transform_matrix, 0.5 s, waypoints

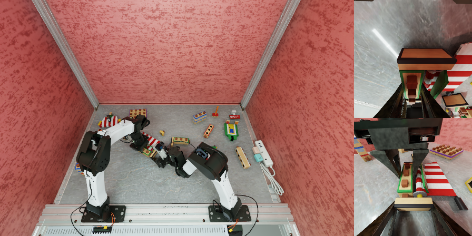R 308 82 21, 47 81 -34, 86 -51 -1, 63. L 331 154 33, -8 -14 -99, 86 -51 0, 31. Camera -122 -36 893, 63 -1 -77, -1 -100 1
right matrix: 0.183 0.862 0.473 0.308 0.289 -0.507 0.812 0.082 0.940 -0.012 -0.342 0.021; gripper: 0.063
left matrix: 0.499 0.863 -0.084 0.331 0.852 -0.506 -0.135 0.154 -0.159 -0.004 -0.987 0.033; gripper: 0.031

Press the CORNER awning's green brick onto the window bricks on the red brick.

right matrix: 0.190 0.862 0.469 0.316 0.297 -0.506 0.810 0.095 0.936 -0.015 -0.352 0.020; gripper: 0.050
left matrix: 0.502 0.858 -0.109 0.325 0.848 -0.513 -0.132 0.152 -0.169 -0.026 -0.985 0.025; gripper: 0.018
